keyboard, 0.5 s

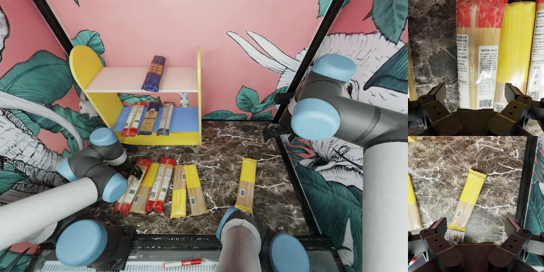R 278 447 347, -1 100 8, 100 0 8, 84. L -352 711 324, -1 100 -7, 98 0 -18, 85. Camera 798, 1 77 63, 100 -1 0

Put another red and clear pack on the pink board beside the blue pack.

L> f30 s5 e1
